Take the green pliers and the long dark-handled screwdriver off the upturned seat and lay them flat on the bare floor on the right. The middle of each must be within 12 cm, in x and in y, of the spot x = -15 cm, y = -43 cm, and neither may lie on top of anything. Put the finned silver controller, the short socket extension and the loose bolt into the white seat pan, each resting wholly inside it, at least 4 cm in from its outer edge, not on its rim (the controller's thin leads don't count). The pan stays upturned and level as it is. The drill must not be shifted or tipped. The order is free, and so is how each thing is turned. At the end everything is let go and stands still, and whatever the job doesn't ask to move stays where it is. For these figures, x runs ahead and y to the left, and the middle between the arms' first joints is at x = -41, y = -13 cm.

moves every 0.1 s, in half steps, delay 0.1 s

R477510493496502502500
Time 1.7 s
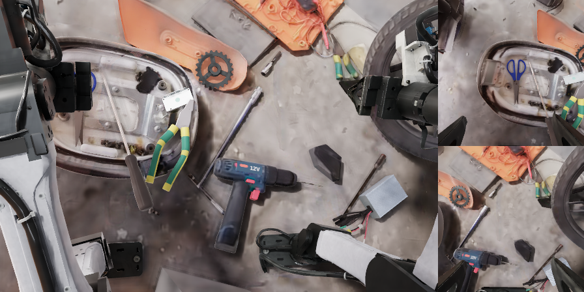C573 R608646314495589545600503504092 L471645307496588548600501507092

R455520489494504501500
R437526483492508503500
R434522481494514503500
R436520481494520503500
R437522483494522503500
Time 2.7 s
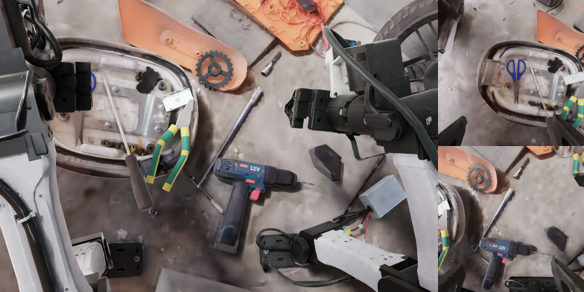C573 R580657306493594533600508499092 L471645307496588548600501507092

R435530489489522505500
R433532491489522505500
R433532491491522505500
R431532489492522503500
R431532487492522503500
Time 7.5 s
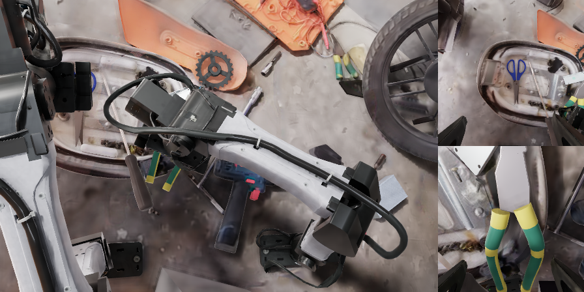C573 R521692292494600503593507464092 L471645307496588548600501507092

R506518503497502494500
R508518503497502494500
R508518503495502493500
R508514503496502496500
R506508503
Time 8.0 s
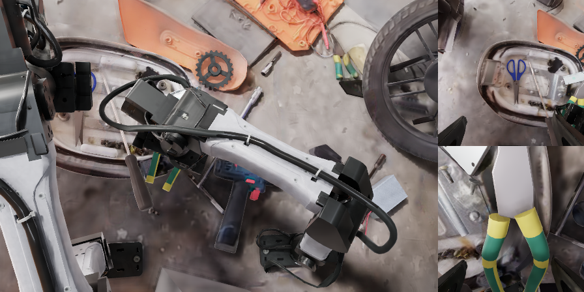C573 R521696292497600501593503464092 L471645307496588548600501507092

R508502501
R508502501
R510502501
R510502501
R508502501
R506502499
R506502501
R506502501
R504502500
R504502500
R504502500
R504502498
R504502498
R504502498
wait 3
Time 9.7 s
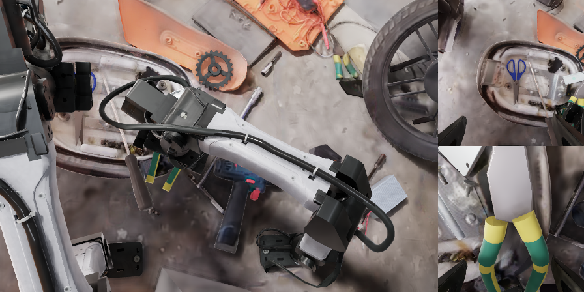C573 R522696292498600500593502464092 L471645307496588548600501507092

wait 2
R504500498500500500492
R508500497500500500492
R506500497500500500460
R502494498502500502460
R498490500502500502460
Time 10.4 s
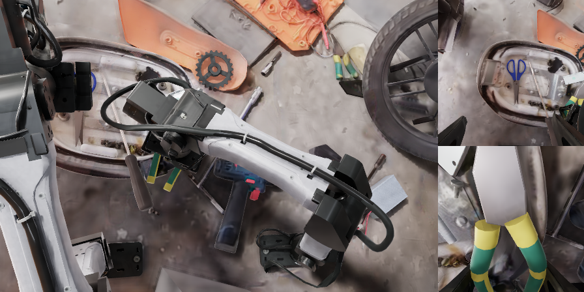C573 R523698292499600499593500463068 L471645307496588548600501507092

R500490500502500502460
R498490502504500502460
R501476506505500507490
R505462511507500511490
R508440519512500517490
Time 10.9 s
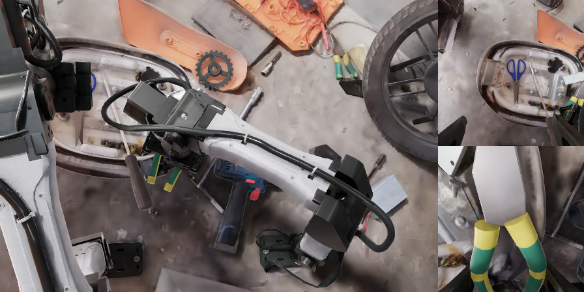C573 R523697292499600499593501463068 L471645307496588548600501507092

R507424525516498522490
R507416527518496524490
R507416529518494524490
R502442522514494518490
R497462514509494511490
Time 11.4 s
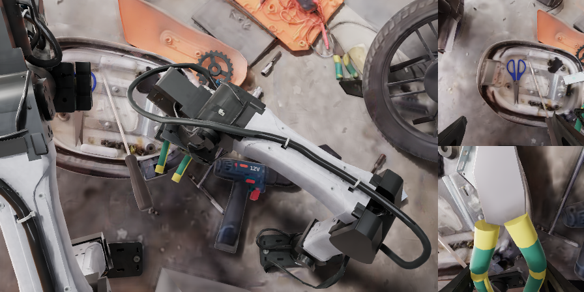C573 R526685296487599507591514462068 L471645307496588548600501507092

R491478507507494507490
R491482507505494507490
R491482507505496507490
R491482507505496507490
R493484507506496505490
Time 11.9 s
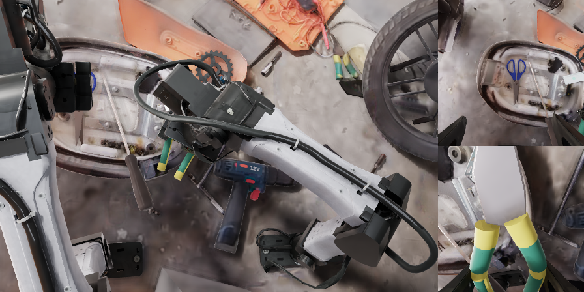C573 R527684296485599508591517463068 L471645307496588548600501507092

R493484507506498505490
R493486507504498504490
R495488506
R495490506
R496492504
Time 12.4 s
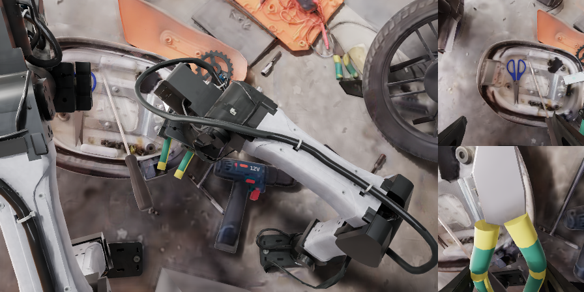C573 R526683297484598509592518465068 L471645307496588548600501507092

R496496502
hold
hold
hold
R523508509500512498490
R544514517498524498490
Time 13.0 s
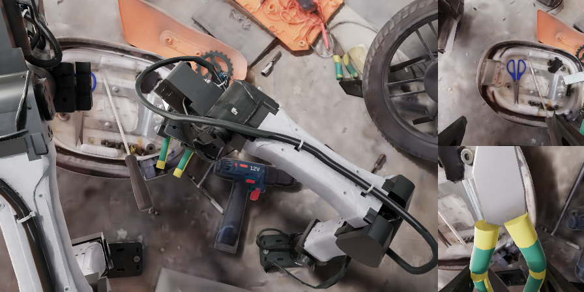C573 R526682297482598510591520465068 L471645307496588548600501507092

R570524524498534496490
R586538521493540489490
R589546518491542487490
R588548520493542487490
R588546520493542489490
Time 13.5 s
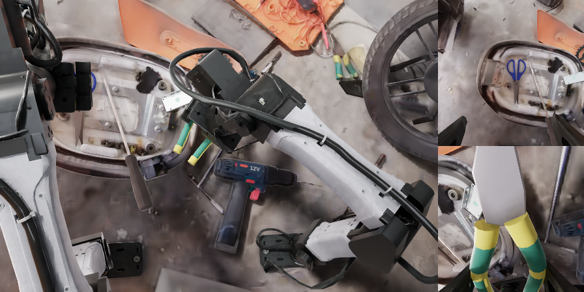C573 R537683304484598513582520447068 L471645307496588548600501507092

R588544520493542489490
R589544518491544489490
R589546516491544487490
R589546516491542489490
R589546516491542489490
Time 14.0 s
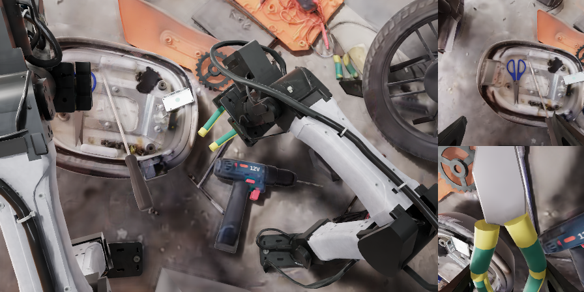C573 R553687310489598514565518426068 L471645307496588548600501507092

R589546514491542489490
R589546512489542489490
R587546509489542491490
R587548509489542491490
R586550509487542491490
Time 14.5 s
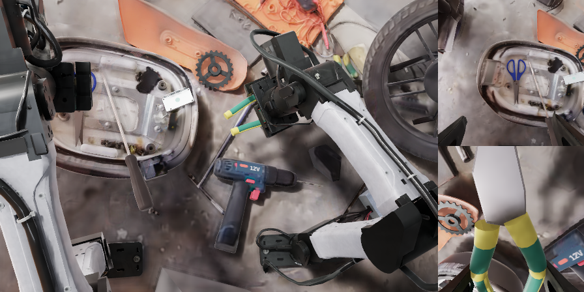C573 R569691317494599514543516411068 L471645307496588548600501507092

R586554507485540490490
R586558507483540490490
R584566503481540490490
R584566503479542492490
R582564503481542494490
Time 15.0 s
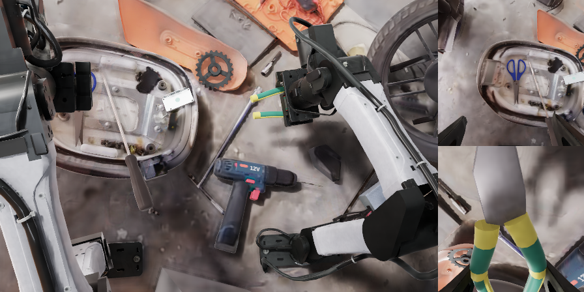C573 R584695323498599514518514403068 L471645307496588548600501507092

R582560503481542494490
R580552507483542494490
R579548511482542496490
R578542518486542497490
R576546520486540497490
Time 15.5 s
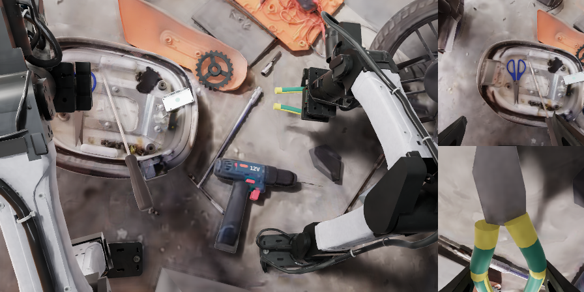C573 R601702327501600507492508401068 L471645307496588548600501507092

R567550515486536497490
R548546507488526497490
R530552499488518497490
R518554498490514497490
R517560494488512497490
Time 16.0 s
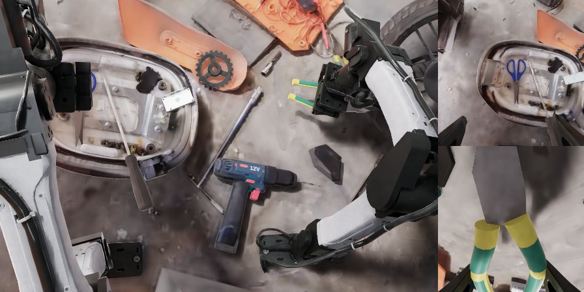C573 R611707332502600506475506403068 L471645307496588548600501507092

R516560486486510499490
R513552477486508499490
R507552473484506498490
R503556468484506498490
R502562464482506498490
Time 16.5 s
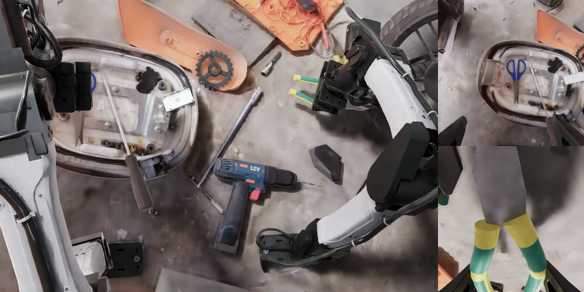C573 R613710335502600509472509404068 L471645307496588548600501507092

R502564462480506498490
R502564462480504498490
R502560462480504498490
R502552460480504498490
R502548460482504498490
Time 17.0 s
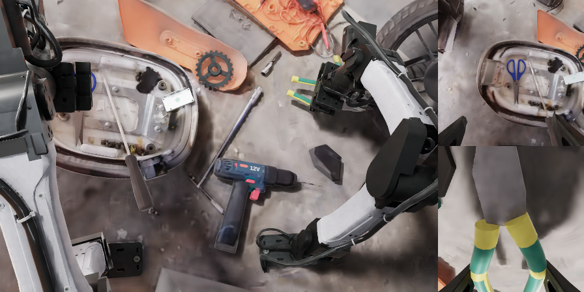C573 R613713336502600509471509405068 L471645307496588548600501507092

R502546462482504498490
R502544462482504498490
R502542462482504498490
R501536468484504498490
R502520480490502499490
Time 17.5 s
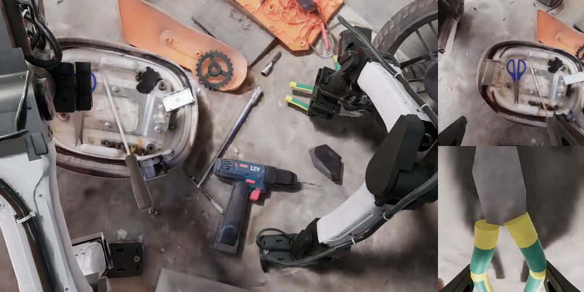C573 R613717333503600504471504404068 L471645307496588548600501507092

R501508492
hold
hold
hold
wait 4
R500500498500500500525
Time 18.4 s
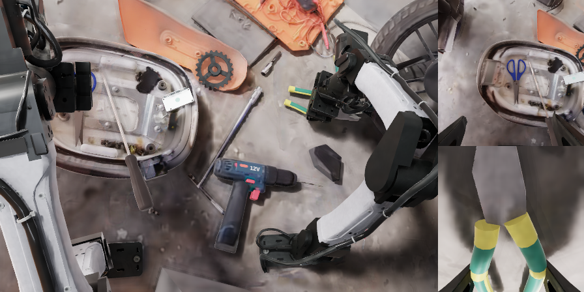C573 R613719331503600501470502405068 L471645307496588548600501507092

R500500498500500500525
R500500500500500500521
hold
hold
hold
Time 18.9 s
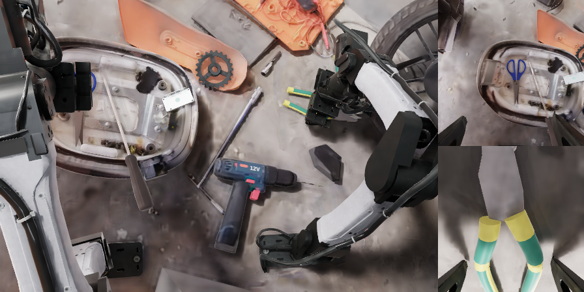C573 R613719331504600501470502405091 L471645307496588548600501507092

R498472500506500501500 L516514484494494499500
R498444500512500499500 L530530467488490499500
R511420493518492498500 L541538452484484498492
R521406488523484496500 L542534444486480499492
R520430486515484496500 L525518458492480499500
R531460473513470495500 L525522458490480499490
